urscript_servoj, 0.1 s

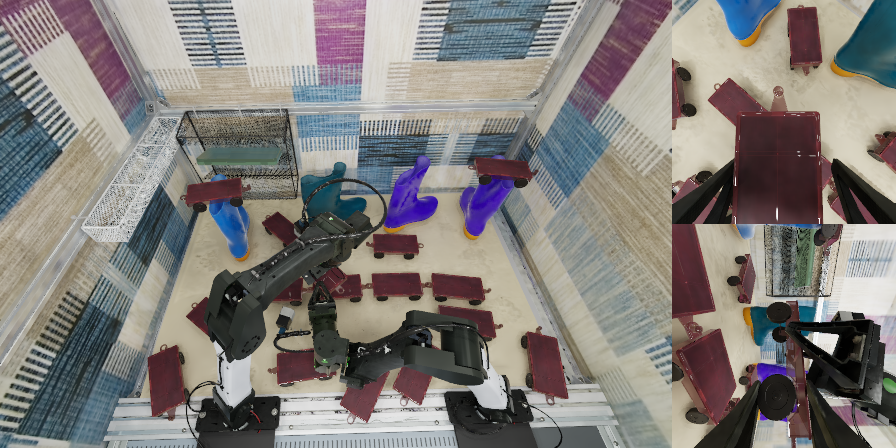R joints 78 122 59 66 72 -94, 252 100 156, 100 9 0, 0 2 100, 45. L joints -44 109 101 -78 -31 -84, 329 111 174, 38 33 -86, 65 -76 0, 92. Camera -114 57 879, 63 0 -78, -2 -100 -2
servoj([1.3582, 2.1249, 1.0271, 1.1558, 1.2652, -1.6366]) # right
rq_move(131) # right
servoj([-0.7688, 1.9038, 1.7651, -1.3652, -0.5368, -1.4598]) # left
rq_move(1) # left

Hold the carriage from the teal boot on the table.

rq_move(179) # right
servoj([-0.7598, 1.8864, 1.7505, -1.3620, -0.5117, -1.4508]) # left
rq_move(0) # left
